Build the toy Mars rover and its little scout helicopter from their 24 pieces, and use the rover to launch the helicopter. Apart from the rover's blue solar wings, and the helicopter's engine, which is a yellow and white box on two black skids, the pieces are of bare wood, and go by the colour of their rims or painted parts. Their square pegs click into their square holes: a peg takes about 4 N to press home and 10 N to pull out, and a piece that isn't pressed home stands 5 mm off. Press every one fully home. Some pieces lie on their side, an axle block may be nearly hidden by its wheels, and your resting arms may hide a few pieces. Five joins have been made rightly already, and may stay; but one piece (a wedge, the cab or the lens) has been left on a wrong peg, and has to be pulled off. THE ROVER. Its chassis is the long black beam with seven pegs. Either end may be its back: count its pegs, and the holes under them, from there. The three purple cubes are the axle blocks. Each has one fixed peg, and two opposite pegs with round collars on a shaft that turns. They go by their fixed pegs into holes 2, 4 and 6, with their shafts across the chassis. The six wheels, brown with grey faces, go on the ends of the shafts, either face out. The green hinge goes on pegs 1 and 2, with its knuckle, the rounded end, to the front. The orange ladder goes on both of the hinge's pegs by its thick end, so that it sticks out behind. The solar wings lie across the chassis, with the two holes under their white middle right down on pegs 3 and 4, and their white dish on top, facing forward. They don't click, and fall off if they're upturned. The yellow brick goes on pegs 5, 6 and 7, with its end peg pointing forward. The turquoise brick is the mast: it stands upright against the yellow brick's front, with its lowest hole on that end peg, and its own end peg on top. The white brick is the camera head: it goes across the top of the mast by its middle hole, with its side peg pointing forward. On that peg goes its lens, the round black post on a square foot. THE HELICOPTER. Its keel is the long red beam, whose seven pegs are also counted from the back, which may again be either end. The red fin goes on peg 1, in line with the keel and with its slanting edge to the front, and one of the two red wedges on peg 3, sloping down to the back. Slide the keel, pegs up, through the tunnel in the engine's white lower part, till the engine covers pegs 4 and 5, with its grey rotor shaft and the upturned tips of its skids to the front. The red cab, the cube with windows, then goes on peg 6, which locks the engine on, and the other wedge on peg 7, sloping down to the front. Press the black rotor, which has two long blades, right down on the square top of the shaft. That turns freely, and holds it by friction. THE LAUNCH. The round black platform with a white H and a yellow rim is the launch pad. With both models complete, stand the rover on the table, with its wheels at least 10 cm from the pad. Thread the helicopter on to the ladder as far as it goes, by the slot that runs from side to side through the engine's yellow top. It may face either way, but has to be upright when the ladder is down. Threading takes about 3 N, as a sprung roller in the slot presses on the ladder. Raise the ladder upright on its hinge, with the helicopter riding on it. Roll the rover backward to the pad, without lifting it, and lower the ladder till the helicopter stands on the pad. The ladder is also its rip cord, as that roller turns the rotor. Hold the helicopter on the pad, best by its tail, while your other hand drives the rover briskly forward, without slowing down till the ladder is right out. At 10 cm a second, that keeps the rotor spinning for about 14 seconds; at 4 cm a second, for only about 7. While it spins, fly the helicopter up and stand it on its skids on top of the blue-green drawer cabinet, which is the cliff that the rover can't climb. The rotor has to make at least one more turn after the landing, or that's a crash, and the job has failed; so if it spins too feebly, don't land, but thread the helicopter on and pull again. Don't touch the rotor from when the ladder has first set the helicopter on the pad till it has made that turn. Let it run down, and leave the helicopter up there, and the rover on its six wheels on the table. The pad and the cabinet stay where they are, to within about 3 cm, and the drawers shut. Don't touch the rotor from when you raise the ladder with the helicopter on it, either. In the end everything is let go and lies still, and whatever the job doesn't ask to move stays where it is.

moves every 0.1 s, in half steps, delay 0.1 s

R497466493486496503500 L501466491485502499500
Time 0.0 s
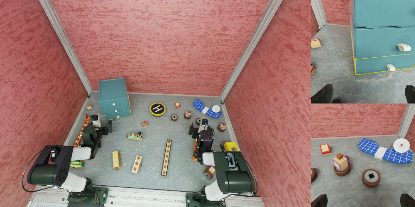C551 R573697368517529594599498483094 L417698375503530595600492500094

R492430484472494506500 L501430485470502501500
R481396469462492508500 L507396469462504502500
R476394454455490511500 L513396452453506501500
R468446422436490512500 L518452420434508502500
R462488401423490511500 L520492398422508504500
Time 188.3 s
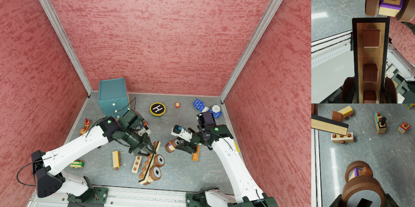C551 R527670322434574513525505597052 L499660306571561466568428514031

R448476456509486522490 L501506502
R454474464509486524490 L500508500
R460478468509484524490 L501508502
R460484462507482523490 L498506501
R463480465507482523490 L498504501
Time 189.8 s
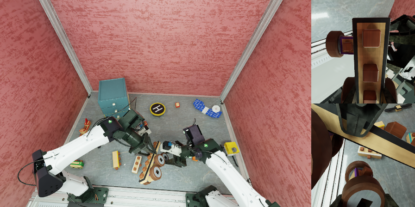C551 R512675307423564498503507600052 L499661306571562466569429514031

R486454508507498512490
R488456507509498512490
R488454507509498512490
R488456507509498512490
R490460506507498512490
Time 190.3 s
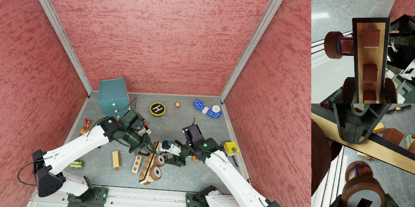C551 R511672308422563498502505600052 L499661306571562466569429514031

R494476500503498507490
R497488499
R500494500
hold
hold
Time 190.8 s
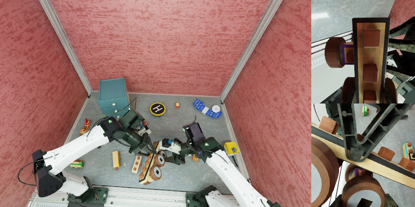C551 R509669308420560498501504600052 L499661306571562466569429514031

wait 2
R515480505504500500490
R528462511507500502490
R525466510507500502490
R515486501
R505508492497494499490
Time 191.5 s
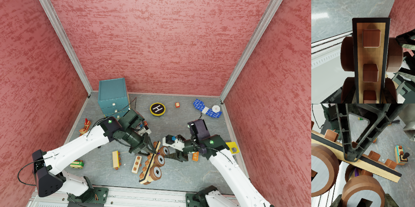C551 R512663310419558502503500600052 L499661306571562466569429514031

R502510495
R501508497
R502508499
R503508501
R501506502
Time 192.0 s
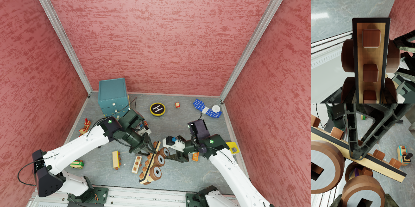C551 R513664309419559500501500600052 L499661306571562466569429514031

R501504502
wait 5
R498502501
hold
R496500501500498500490
hold
hold
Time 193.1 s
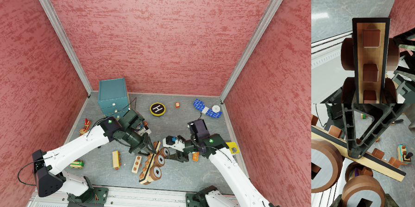C551 R513664310419559499501502600052 L499661306571562466569429514031

R497498499
R497496499
R497496499
R498496501
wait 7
R498496501
R497496503
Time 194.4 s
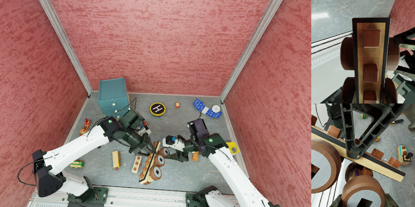C551 R512664310419559500500501600052 L499661306571562466569429514031

R497498503
hold
hold
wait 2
R497504499
R497502499
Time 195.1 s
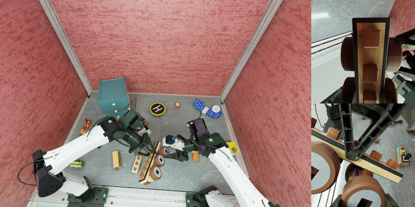C551 R512664310419558500500500600052 L499661306571562466569429514031

hold
hold
hold
hold
hold
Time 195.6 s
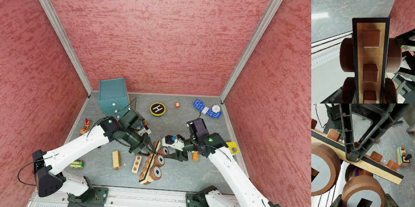C551 R512663310419558500500500600052 L499661306571562466569429514031

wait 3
R503504501
R503504503
R503504503
R503504501
hold
hold
R503502501
hold
R500502500
R497502499
R496500500
R496498501
R495498504
R493496505
R493494505
R495492504
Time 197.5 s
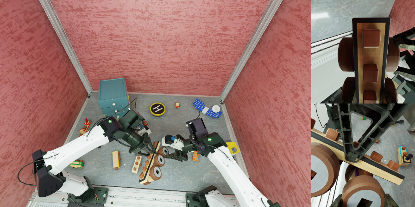C551 R511664310419559499499501600052 L499661306571562466569429514031

R496492506
R498492505
R498492505
R498492505
R498492505
R498492505
R497494503
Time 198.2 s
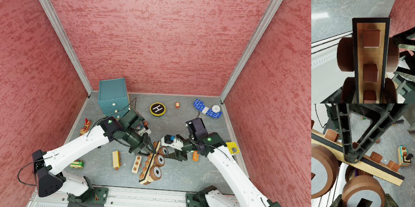C551 R511664311419559499500502600052 L499661306571562466569429514031

R499494503
R499494503
R499494503
R499496503
R498496501
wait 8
R504500499
R509502496
R510502494
R511506489
R514510486
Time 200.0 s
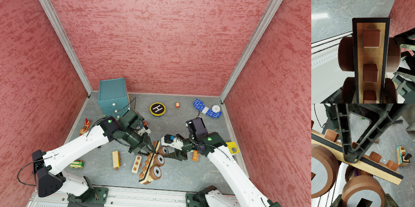C551 R511663311419559500500500600052 L499660306571562467569429514031

R514512486
R512514487
R511516485494500500490 L497504497
R511518485493502498490 L497504497
R511518485493502498490 L497504497
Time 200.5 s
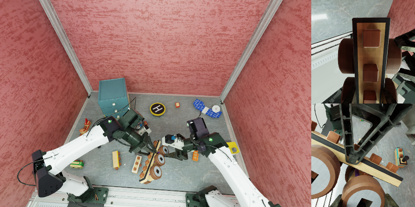C551 R512662311418558501500498600052 L500660307572561467568428514031

R511518485493502498490 L497504499
R508516488493500498490 L497504499
R505514492493500498490
R503512492492498497490 L505500507
R503512492494500496490 L505498507
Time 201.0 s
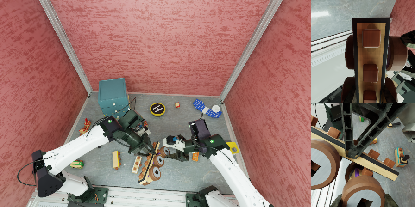C551 R513663310418557501500499600052 L498661305570562465570430515031

R502508495 L505498507
R501506497 L505498507
R500504500 L505498507
L504498505
L503500503
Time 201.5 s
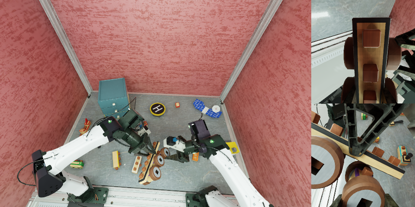C551 R513664309418558500500500600052 L499661306571562466569429515031

hold
hold
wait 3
R497500503502498499490
R495498504504494499490
R493496505504494499490
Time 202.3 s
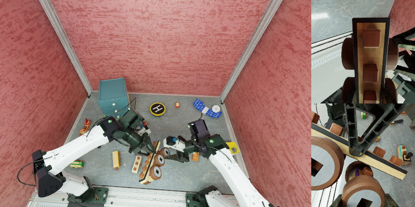C551 R513665310419558500500501600052 L499661306571562467569429514031

R493490505504496500490
R494484502507496502490
R496482501507496502490
R496482501507496502490
R496482501507496502490
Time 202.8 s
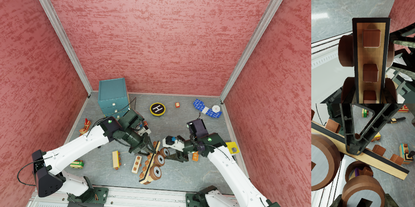C551 R513666310420559498499503600052 L499661306571562467569429515031

R496484501507498502490
R496486501505498502490
R498492501
R498494501
hold
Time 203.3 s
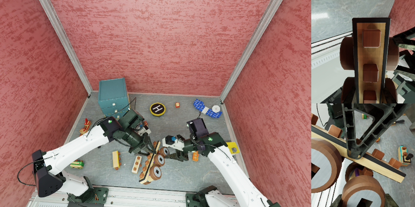C551 R512664310419559499498500600052 L499661306571562467569429515031

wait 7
R498498501
R496498501
R496498501
R496498501
hold
hold
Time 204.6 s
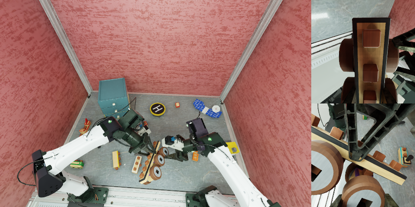C551 R512664310419559498497500600052 L499661306571562467569429515031

hold
hold
hold
R501500504
R503500503
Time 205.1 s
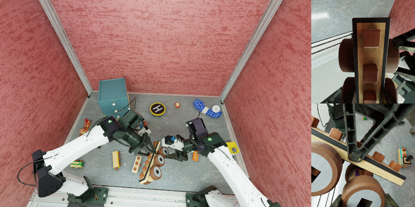C551 R511664310419558498498500600052 L499661306571562467569429515031

R503500503
R503500503
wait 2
R500500500
R498500501
hold
R496500501
R495498504
R494496507
R494496507
R495496504
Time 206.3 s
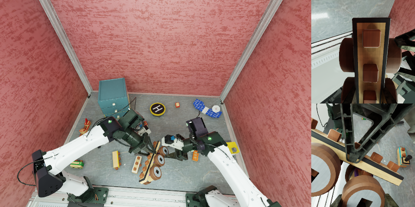C551 R511663311419559499498500600052 L499661306571562467569429515031

R494496502
R494496502
R494496502
R494496502
R496496501
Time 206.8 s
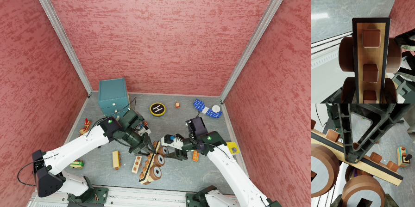C551 R511663311420560498499501600052 L499661306571562467569429515031

R496496501
R496496501
R496496501
R496496501
R496496501
R496496501
R502498499
R507502497
R509502496
R510504494
R513508489
R513508489
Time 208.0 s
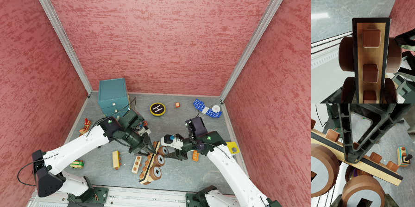C551 R511664311420560499498500600052 L499661306571562467569429515031

R512508487
R509510486
R509510486
R509510486
R509510486
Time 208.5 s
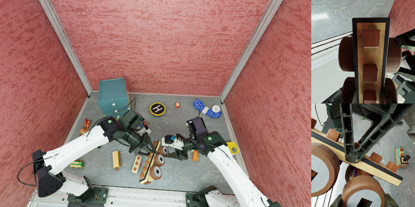C551 R512663311419559500498498600052 L499660306571562467568429514031

R508510488
R508512493
R507512495496502495490
R507512495496502495490
R505510496496502495490
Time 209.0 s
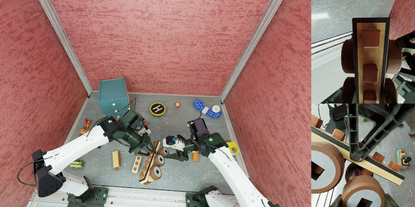C551 R512663310418557499497498600052 L499661306571562467569429515031

R506508498496502495490
R504506499
R503506501
R501504504
R501504504
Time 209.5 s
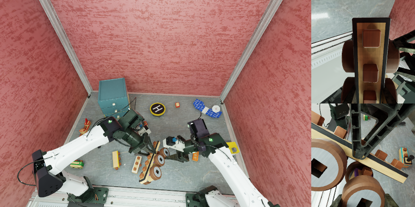C551 R512664309418558498497500600052 L499661306571562467569429515031

R501502502
hold
hold
hold
hold
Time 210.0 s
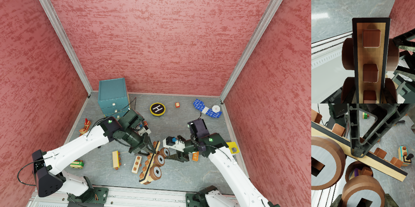C551 R513664309419559498498499600052 L499661306571562467569429515031

R496500501496504501490
R494498502490510502490
R493498505492508501490
R493498505496506501490
R494498502
R496498501
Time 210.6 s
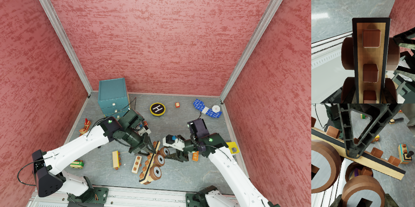C551 R512664310419559499502504600052 L499661306571562467569429515031

hold
hold
hold
R496498500
R496496500
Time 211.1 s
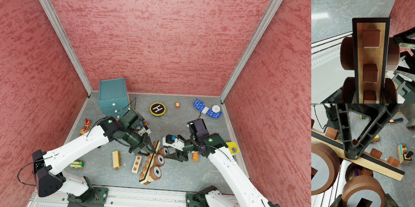C551 R512664310419558500502504600052 L499661306571562467569429515031

R496496501
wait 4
R501496504
R500496504
R501496504
R500496504
R500496504
R501496504
R500496504
R500496504
R499496503
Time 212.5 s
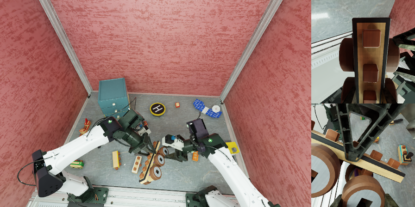C551 R512664310419558500502503600052 L499661306571562467569429515031

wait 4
R497500499
R497498499
R496498501
R494496502
R493496505
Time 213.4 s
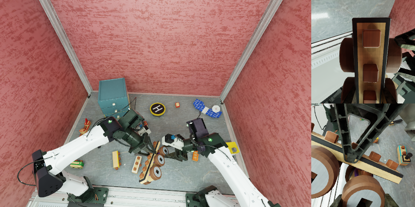C551 R511664311419558500502503600052 L499661306571562467569429515031

R494494502
R494496502
R496498501
hold
hold
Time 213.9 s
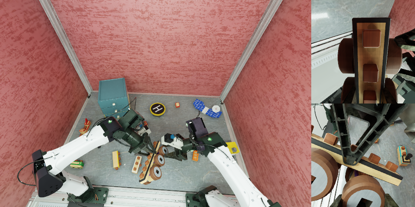C551 R511663311419558500502503600052 L499661306571562467569429515031

hold
hold
R497496503
R495494504
R494492507503500501490 L499500498498500501490
R492490507504500505490 L500502496
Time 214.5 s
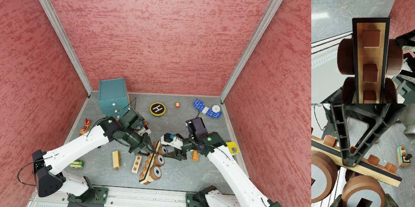C551 R510663311419559500502504600052 L499661306571562466569429515031

R488478513510498509490 L502506489494504502490
R482466520517496515490 L502508484493506503490
R474448527526494524490 L505514474488508502490
R466434535533492530490 L505518468484510504490
R466432535533490530490 L506520466484510504490
